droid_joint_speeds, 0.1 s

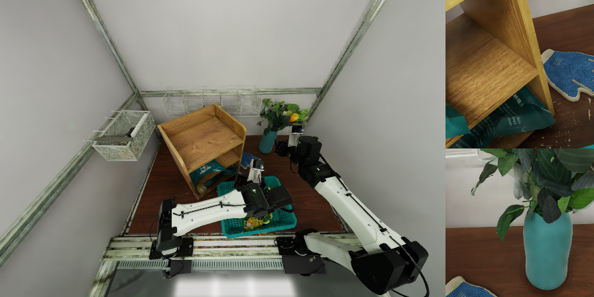R joints 13 70 64 -13 8 8, 405 -245 310, 94 5 -34, 2 -100 -9, 60. L joints -80 107 107 -71 -64 -53, 238 -41 282, 90 7 -43, -5 -97 -26, 62. Camera -40 57 789, 65 0 -76, -1 -100 -1

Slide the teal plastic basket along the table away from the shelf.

[0.00, 0.00, 0.00, 0.00, 0.00, 0.00, 0.33, 0.13, -0.13, 0.08, -0.12, -0.10, 0.05, 0.29]
